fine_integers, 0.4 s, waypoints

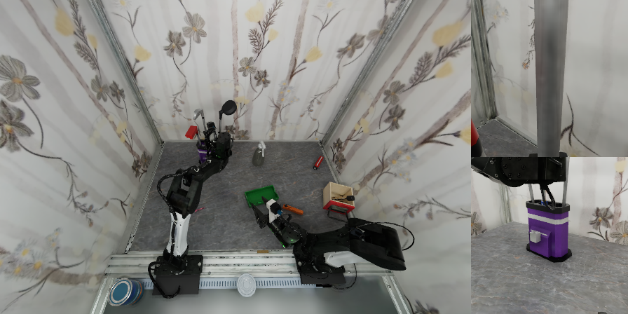R 204 -39 191, 83 55 3, 56 -83 0, 54. L 565 213 265, 82 57 -3, 57 -82 2, 11. Camera -112 73 897, 63 -2 -78, -1 -100 1
20448,-3879,19094,-18531,-5577,-19106,5372,56536,21332,26497,-19035,-6214,-18623,1128

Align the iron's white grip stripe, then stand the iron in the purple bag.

20376,-3782,19069,-18518,-5615,-19094,5438,57130,20727,22497,-19408,-5834,-18268,0
